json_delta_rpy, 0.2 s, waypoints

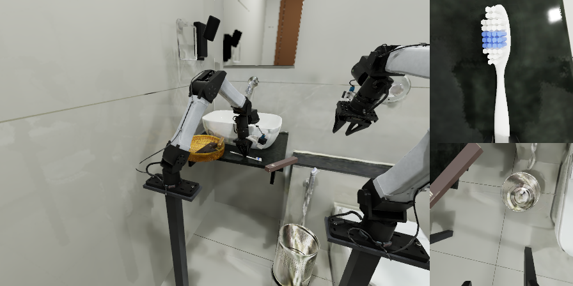R 228 -230 225, 37 22 -90, 17 -97 -17, 39. L 362 121 14, -3 -17 -99, -96 27 -2, 13. Camera -502 -73 429, 86 36 -38, 39 -92 0

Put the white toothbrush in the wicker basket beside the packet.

{"right": {"position": {"x": 0.2, "y": 0.1, "z": 0.1}, "rotation": {"roll": 0.0, "pitch": 0.0, "yaw": 0.1}}, "left": {"position": {"x": -4.9, "y": 2.1, "z": -1.0}, "rotation": {"roll": 0.6, "pitch": 1.4, "yaw": 0.1}, "grip": 0.06}}
